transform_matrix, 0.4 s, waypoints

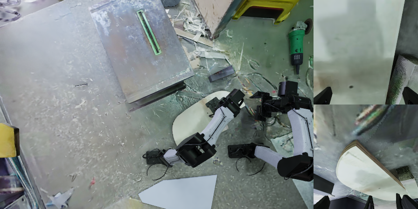R 236 -231 117, 7 35 -93, -98 21 1, 94. L 217 -65 68, -9 -12 -99, -87 -47 14, 95. Camera 192 263 1072, 10 -1 -100, -7 -100 0
right matrix: -0.200 -0.977 0.070 0.236 -0.912 0.212 0.351 -0.231 -0.358 0.007 -0.934 0.117; gripper: 0.094
left matrix: 0.478 -0.873 -0.093 0.217 -0.876 -0.466 -0.125 -0.065 0.065 0.141 -0.988 0.068; gripper: 0.095

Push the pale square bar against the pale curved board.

right matrix: -0.201 -0.977 0.068 0.236 -0.912 0.212 0.352 -0.231 -0.358 0.009 -0.934 0.117; gripper: 0.095
left matrix: 0.368 -0.896 0.249 0.100 -0.926 -0.376 0.016 0.025 0.079 -0.236 -0.968 0.093
